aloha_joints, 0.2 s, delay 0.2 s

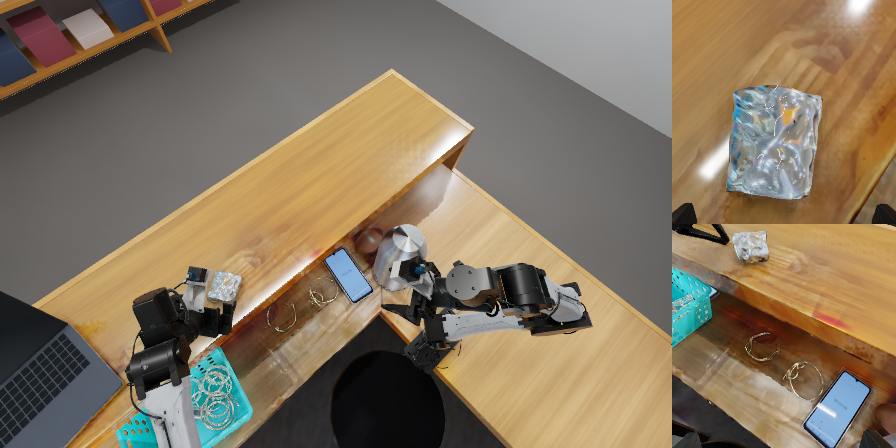R joints 50 44 86 -74 15 9, 146 -204 386, 72 47 -52, 54 -84 -1, 79. L joints -20 106 116 -65 22 24, 409 95 291, 39 -53 -75, -78 -62 3, 91. Camera 68 21 1092, 34 -30 -89, -67 -75 0
[-0.347, 1.848, 2.031, -1.129, 0.377, 0.416, 0.96, 0.873, 0.772, 1.505, -1.295, 0.256, 0.158, 0.83]

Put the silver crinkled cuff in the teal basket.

[-0.344, 1.848, 2.046, -1.108, 0.345, 0.394, 0.97, 0.873, 0.772, 1.505, -1.295, 0.256, 0.158, 0.84]
